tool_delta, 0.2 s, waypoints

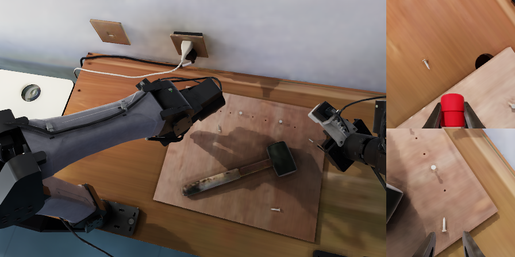R 244 658 189, -33 83 44, 73 -7 68, 35. L -125 640 238, -23 92 32, 77 -3 64, 26. Camera 709, -10 94 32, 99 11 0

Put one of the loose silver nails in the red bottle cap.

R500500500500500500499 L477511488505484503494
